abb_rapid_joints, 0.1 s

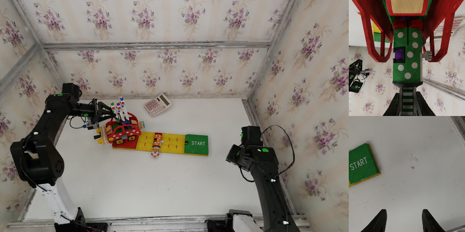R joints -7 61 55 -60 1 23, 237 -332 162, 42 -5 -91, -47 -87 -16, 50. L joints 6 112 103 -61 57 -114, 435 207 234, 28 -82 -50, 95 31 2, 22. Camera -126 -59 878, 65 -2 -76, -2 -100 1
T_ROB_R: MoveAbsJ [-6.6,60.8,54.8,-60.1,0.6,23.4], vmax, fine, tool0;
T_ROB_R: g_MoveTo 49.7;
T_ROB_L: MoveAbsJ [6.2,111.9,103.4,-60.8,57.3,-114.2], vmax, fine, tool0;
T_ROB_L: g_MoveTo 21.8;

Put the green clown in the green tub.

T_ROB_L: MoveAbsJ [6.2,112.5,102.9,-60.3,57.3,-114.3], vmax, fine, tool0;
T_ROB_L: g_MoveTo 0.0;
